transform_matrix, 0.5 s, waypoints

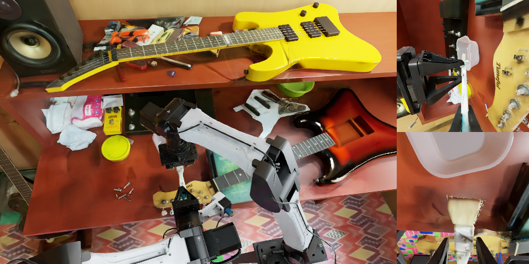R 285 -13 111, -10 -1 -100, 5 -100 0, 35. L 198 -10 137, 91 5 -41, -41 -2 -91, 7. Camera 14 16 794, 48 -14 -87, -17 -98 6
right matrix: 0.994 0.052 -0.096 0.285 0.052 -0.999 -0.006 -0.013 -0.096 0.001 -0.995 0.111; gripper: 0.035
left matrix: 0.059 -0.412 0.909 0.198 -0.998 -0.022 0.054 -0.010 -0.002 -0.911 -0.413 0.137; gripper: 0.007

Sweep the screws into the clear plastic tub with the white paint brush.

right matrix: 0.990 0.126 0.056 0.298 0.124 -0.992 0.026 -0.020 0.059 -0.018 -0.998 0.136; gripper: 0.036
left matrix: 0.048 -0.417 0.908 0.196 -0.998 0.014 0.059 -0.010 -0.038 -0.909 -0.415 0.134; gripper: 0.000
